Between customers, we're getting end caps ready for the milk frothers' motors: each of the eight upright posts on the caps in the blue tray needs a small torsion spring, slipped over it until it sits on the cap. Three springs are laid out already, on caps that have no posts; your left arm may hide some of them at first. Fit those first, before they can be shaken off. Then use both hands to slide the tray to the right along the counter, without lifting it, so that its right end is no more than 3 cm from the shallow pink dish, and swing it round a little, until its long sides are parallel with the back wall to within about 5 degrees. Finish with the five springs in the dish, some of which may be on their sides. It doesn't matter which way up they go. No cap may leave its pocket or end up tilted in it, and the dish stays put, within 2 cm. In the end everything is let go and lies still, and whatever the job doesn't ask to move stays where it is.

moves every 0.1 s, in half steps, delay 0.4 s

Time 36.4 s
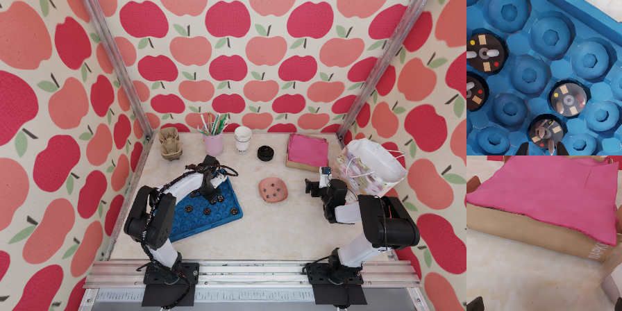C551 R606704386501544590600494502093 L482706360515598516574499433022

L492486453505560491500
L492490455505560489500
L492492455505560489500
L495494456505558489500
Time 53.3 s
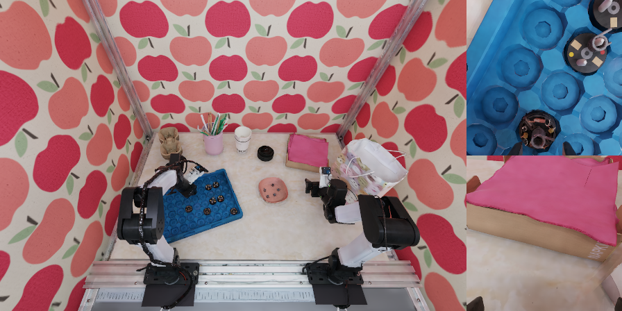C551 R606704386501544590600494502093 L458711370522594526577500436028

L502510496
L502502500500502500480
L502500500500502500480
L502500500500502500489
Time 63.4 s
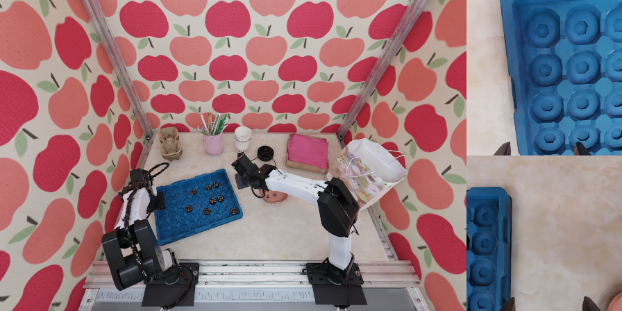C551 R515695379483583554595499532047 L424704345494597525596499529045

R481540478481498490500 L492518487
R485534478483498490500 L493514491
R493530477487498492500 L493508495
R500530480489500493500 L495506495
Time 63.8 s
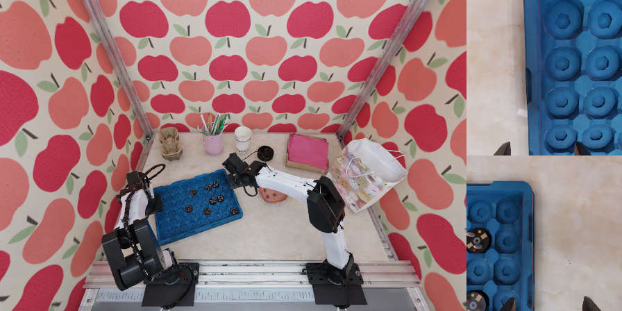C551 R509697378484587547594500534047 L422705343492597522594500534045

R506532479491502493500 L495504495
R506538481491502493500 L495504493
R506542481491502493500 L497504490
R508542481491500493500 L497504490
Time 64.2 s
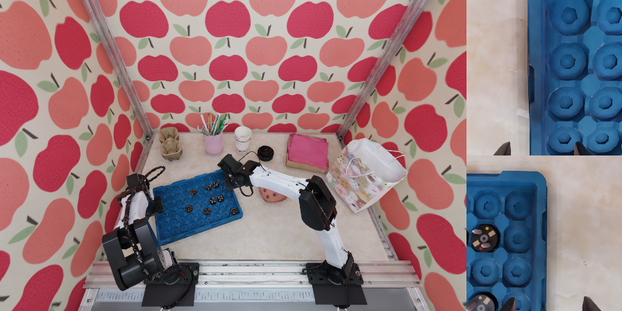C551 R505701377484589543594500535047 L422707342492597523594500534045

R508538483493500493500 L499504492
R506532483493500493500 L499500494
R506528485493502493500
R506526485493502493500
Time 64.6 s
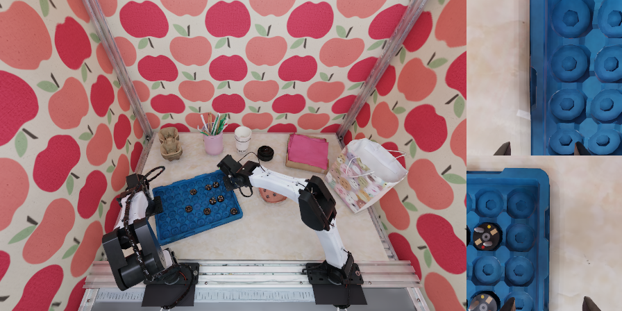C551 R505701376484589542594500535047 L421707342492597523594500535045

R506526487493502493500
R506522487495500493500
R509516491495500495500
R507506493
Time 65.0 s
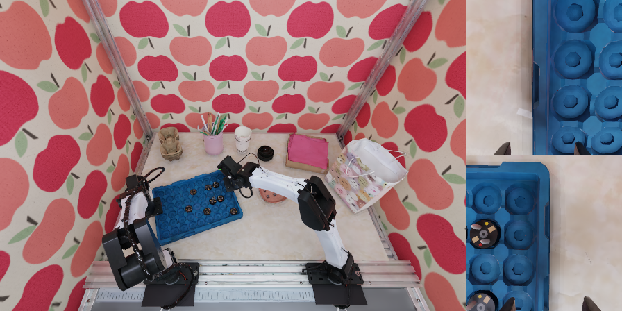C551 R505703376484590541594500535047 L421708341492597522594500535045

R507504495
R506502497
R504502500
hold
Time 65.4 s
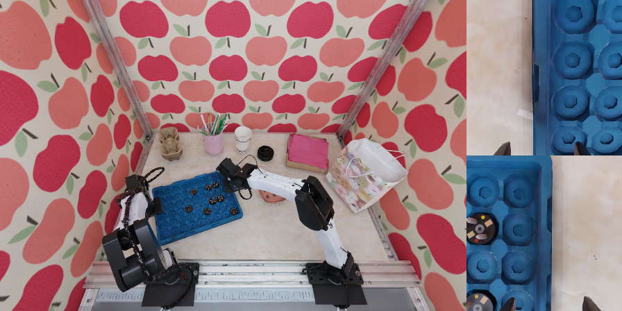C551 R505705375486591540594499535047 L421707342492597523594500535045

hold
hold
R496510497500502500494 L498508502498498498494
R489520493500504500494 L495514505498498498494
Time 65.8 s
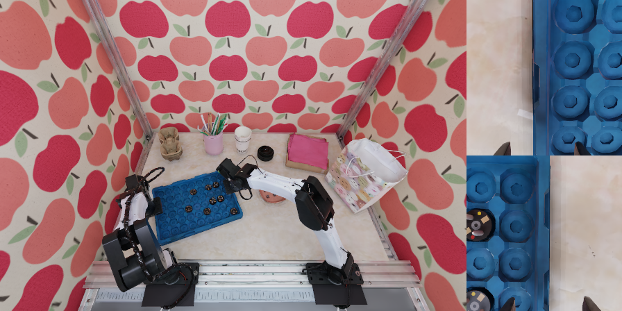C551 R505706374487591539594499535047 L421707341491597523594500535045

R489520495 L495514505
R490514497 L495512505
R492528503504500502492 L497524506500500500492
R493544507504500502492 L497538506502500500492
R493540507504500502493 L497536506500500500493
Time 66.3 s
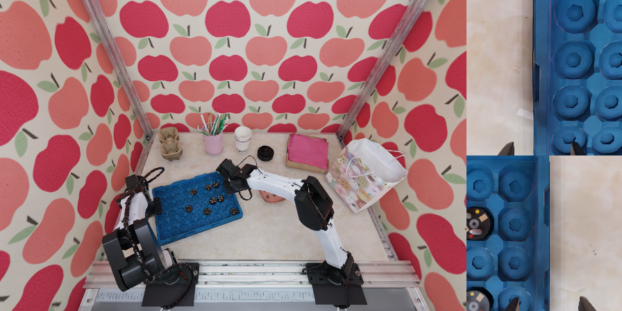C551 R505708373488592538594498534041 L421708341492597522594500535040

R489522509504500503500 L495522509
R487500512507500505500 L492506515
R489500509506500503500 L494502515
R493500509504500503500 L495502511
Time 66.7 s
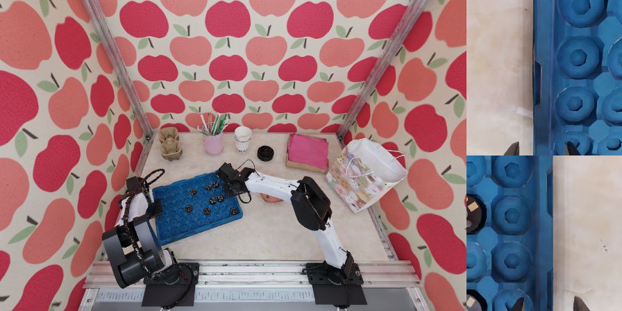C551 R506714372489592537594497534032 L421713340493598520593499535032

R493500507 L497504508
R495500507 L497502506
R497500504 L499502506
L498500504
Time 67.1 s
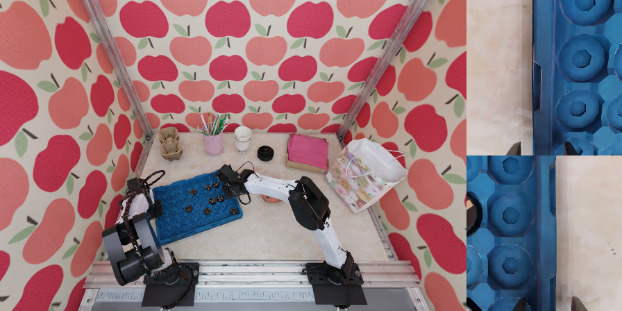C551 R505714372488592538594498534031 L421713341492597522594500535030

hold
hold
R502500502502500498478 L500498502502500500478
R502500502502500498478 L500498502502500500478
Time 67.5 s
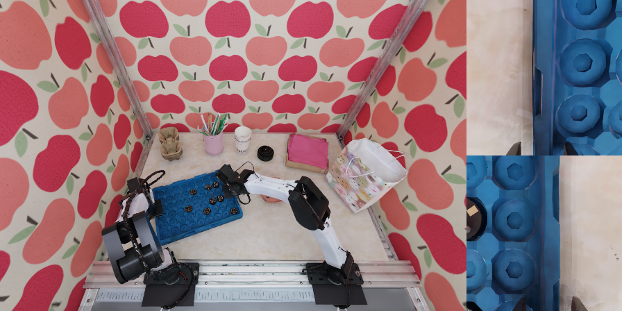C551 R504714373487591539594499534031 L420713342492597522594500535030

R504502500500502498488 L500498502500500500489
R508502501500502496489
R508502499500502496489
R504504498
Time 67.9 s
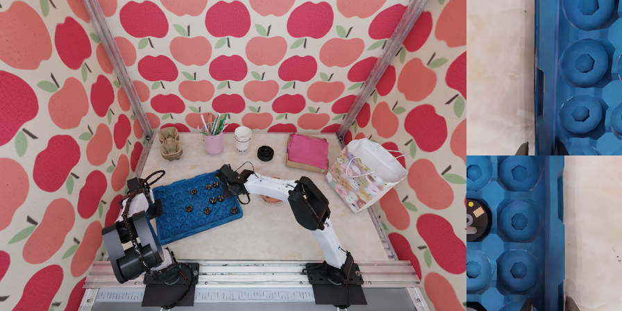C551 R503714373486591539594500534021 L420713342492597522594500535016

R504504498 L502498500500500500504
R504504498
R515504488498504498504 L509498505500504500500
R526504481498508498500 L515498508500508500500
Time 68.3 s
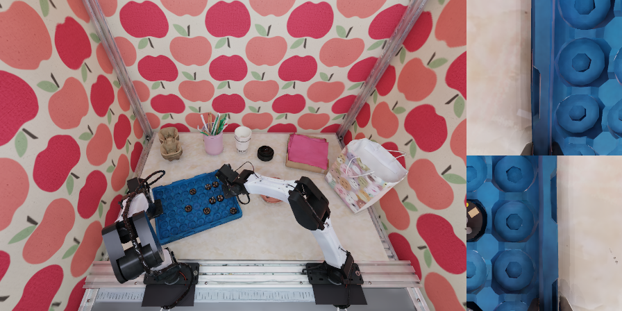C551 R504714374487591540594499534013 L420713342492597522593500536013

R543506469498514498500 L524498513500514500500
R557506459496520498500 L534500518500518500500
R568508447494524497500 L541500521500522498500
R573508441492526497500 L545500523500524498500
R575508437492528497500 L547500524500526498500
R577508434489528495500 L552500526500526498500
R574508433489528495500 L553500526500526496500
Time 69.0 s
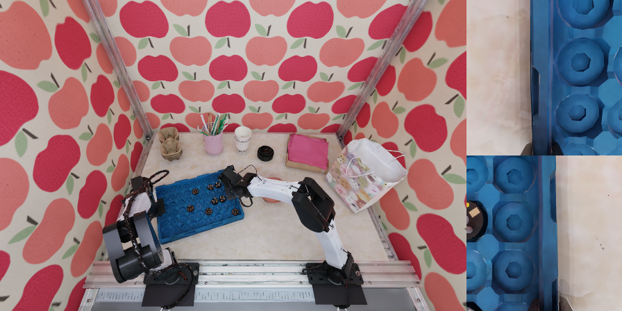C551 R508714371488589543596499529013 L423713343492597522595501530013

R574508433489528495500 L554500528500526496500
R570508433490526497500 L553500526502526496500
R569508435490524497500 L553500524502524496500
R559508440490522497500 L549502520502520496500
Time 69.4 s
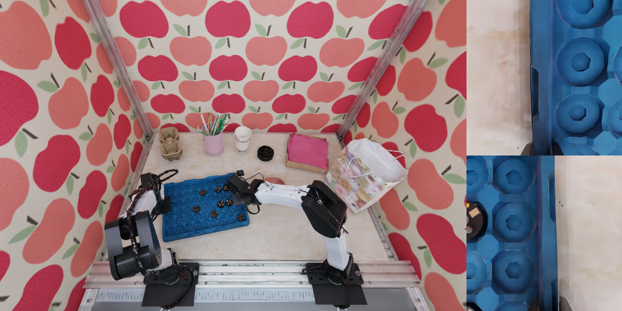C551 R518714364493589546599499515013 L430713347494597523598502517013

R554508445489520495500 L545502521500518496500
R539506457487514495500 L532502514500514496500
R530506464487510495500 L523502509499510494500
R523506471488506497500 L516502502499506494500
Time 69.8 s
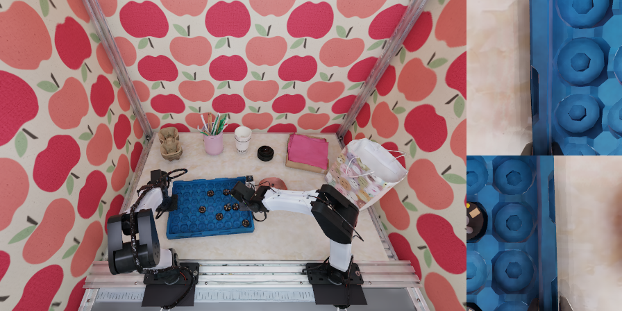C551 R526714357498588547600500504013 L437713351496597524600502506013

R523506471488504497500 L514502502499506494500
R523506471488504497514 L514502502499504494514
R523506471488504497514 L514502502499506494514
R517506476490502497510 L512500501500504496510
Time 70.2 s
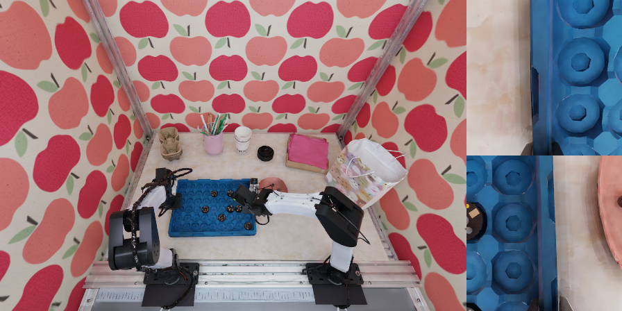C551 R528714356501588547600500499013 L439713352497597524600503502012

R510506481490498497500 L502498502
R506504485494496497500
R505504487494496497500
R503494492496496497500 L500490500
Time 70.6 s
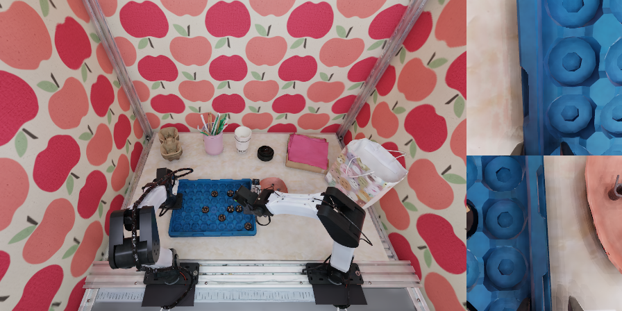C551 R530714354502589546600500497026 L440714353500597523600500501025

R503486496 L498484500
R502456498 L498466500
R498424502 L496450500
R506422534502488500500 L483430496
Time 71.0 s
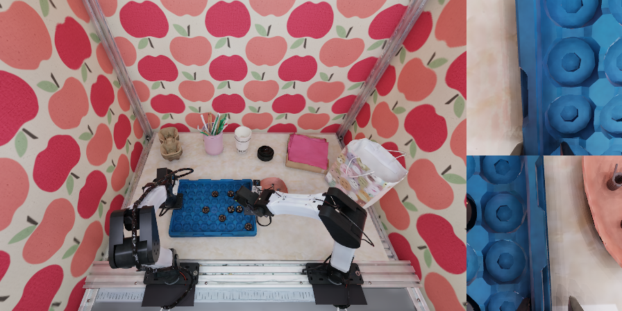C551 R530714353501590543600500496026 L441714353500597523600500500025

R508426568505476507500 L473418491
R516442595505472509500 L462430483
R520456612507470509500 L455446475
R512462611509470511500 L456464469
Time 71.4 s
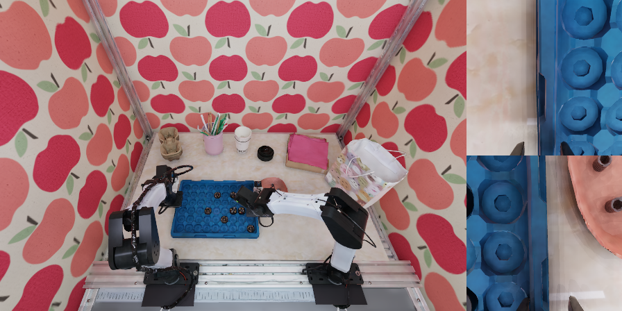C551 R534712349506593536600494498026 L441709354501597523600499499025

R494462599512470513500 L466474472
R485470592514470512500 L469474480
R480478587516470512500 L470476484
R482488583515474510500 L470476487
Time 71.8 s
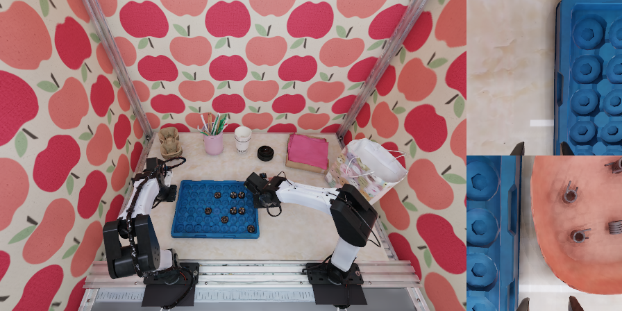C551 R542709357505595530600493506026 L436699354500597525600500500025

R482490581515476510500 L473480489
R479486579517480510500 L477482491
R475478574520486512500 L483488492
R472480568522490511500 L485490492
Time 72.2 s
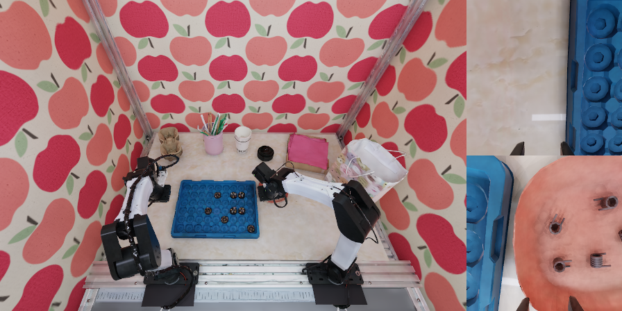C551 R545709363499597525598496518026 L432696352501597523600499499025

R473484564521494509500 L485492492
R475490563521496509500 L481490492
R479494563521498509500 L481490494
R481494563523498509500 L481490496
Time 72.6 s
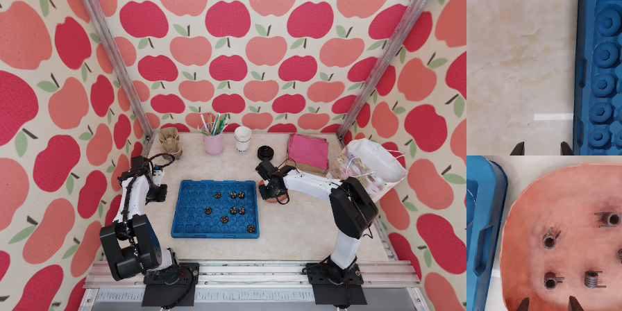C551 R547711366497598522597497525026 L429694351501597523600499498025

R483492560523498507500 L485492496
R484492554521498506500 L487494495
R484490554519500506500 L491498495
R486488552519500506500 L491498495
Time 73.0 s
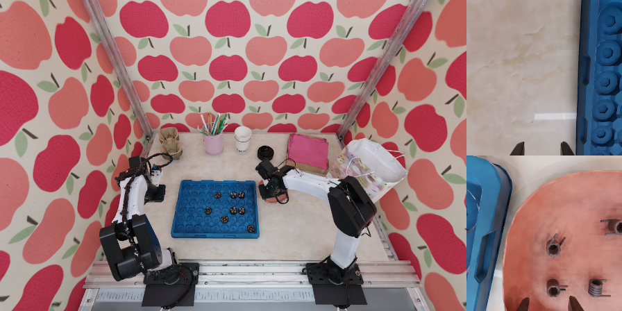C551 R546712367495597522596499527026 L428693351501597523600499498025

R486488552519500506500 L491498495
R484486552519500506500 L491498495
R486486548519500506500 L496498497
R485482542517500506500
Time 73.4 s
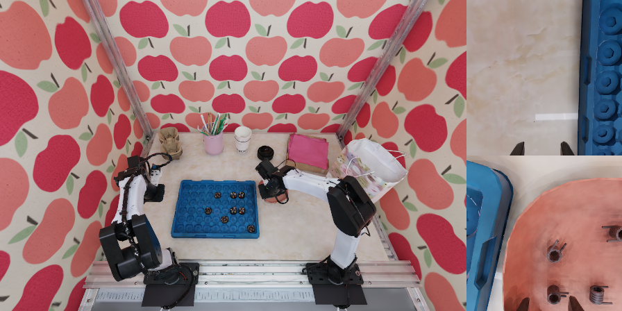C551 R546713367495597523596499527026 L427693351501597524600499498025

R486480534515500504500
R491484523510500503500
R495492511
hold
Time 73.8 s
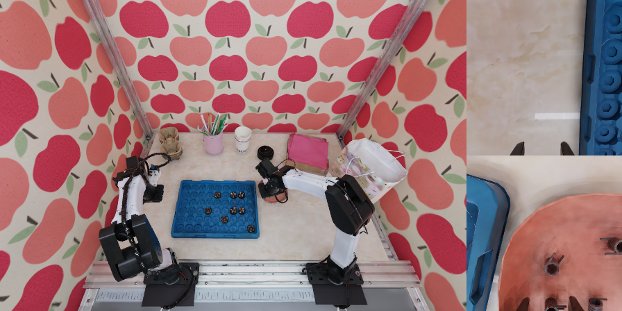C551 R545713370494596526596499527026 L426693350501597523600499499025

R502502498
R502502496
R502502496
R502502496
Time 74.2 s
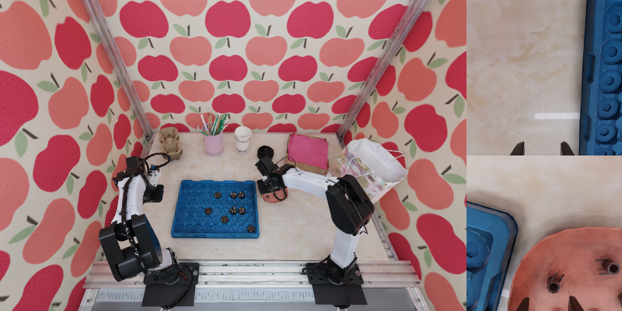C551 R544711374492595531596499527026 L426693350501597523600499499025

R502502496
R502502496
R502502496
R502502496
R502502496
R504512500498500500492
R506522503498500500492
R506530503
R504538502
R502534498
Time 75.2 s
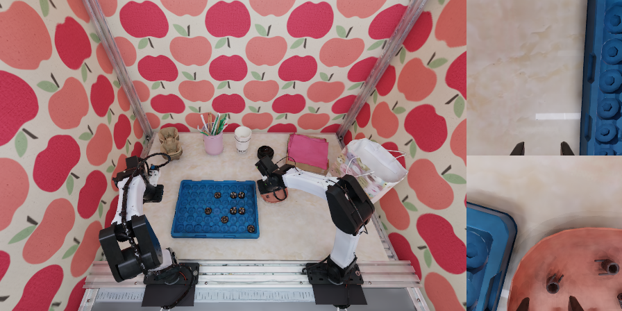C551 R544711374492595532596499527025 L426692350500597523600500499025

R500528498
R498516500
R498512500
R500510498
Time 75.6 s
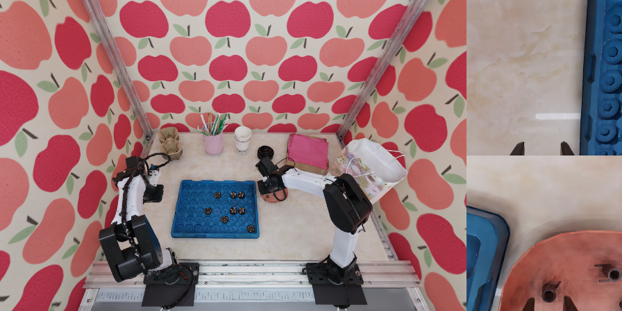C551 R544714375493595531596498527019 L426692350500597523600500499025

R502510496
R502512496
R502512496
R502508496498500500489
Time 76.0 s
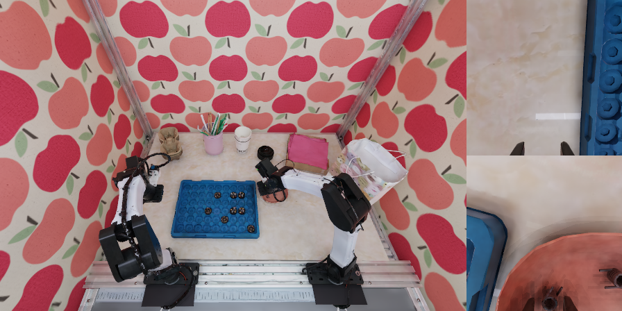C551 R544715375493595531596499527019 L426692350500597523600500499025

R500504498500500502489
R500504498500500502495
hold
R502504496
